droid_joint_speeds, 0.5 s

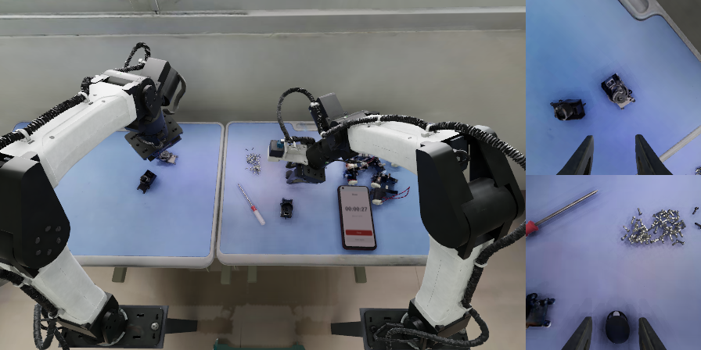R joints 23 118 76 -34 -30 -63, 352 -66 15, -1 55 -84, 100 0 -1, 41. L joints -15 108 85 -60 -13 -59, 376 247 91, 18 18 -97, 70 -71 0, 37. Camera 2 -1 703, 45 1 -89, 1 -100 0

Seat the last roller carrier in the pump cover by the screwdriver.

[0.00, 0.00, 0.00, 0.00, 0.00, 0.00, 0.56, 0.00, 0.00, 0.00, 0.00, 0.00, 0.00, 0.61]
